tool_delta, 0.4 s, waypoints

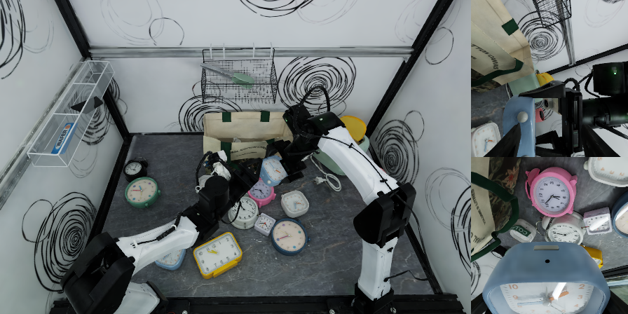R 130 659 494, -44 89 8, 46 30 -83, 90. L 58 601 461, 60 1 80, 29 -93 -21, 63. Camera 886, 0 77 64, 100 0 0

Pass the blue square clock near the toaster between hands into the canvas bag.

R500500500500500500485 L478457513514493503501
